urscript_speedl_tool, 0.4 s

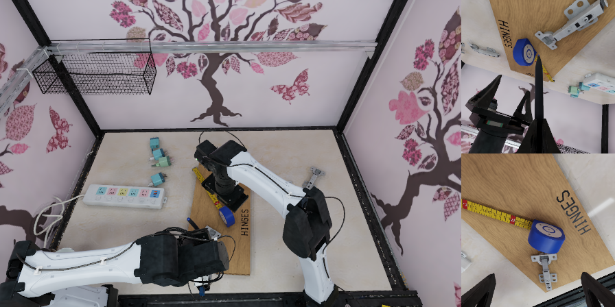R -26 732 406, -5 100 5, 75 7 -66, 90. L -89 676 270, 11 71 70, -95 27 -12, 8. Camera 883, -1 77 63, 100 1 0

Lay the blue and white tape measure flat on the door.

speedl(in_tool([0.001, -0.009, 0.036, -0.05, -0.01, 0.34]), a=5) # right
rq_move(7) # right
speedl(in_tool([0.000, 0.000, 0.000, 0.00, 0.00, 0.00]), a=5) # left
rq_move(255) # left
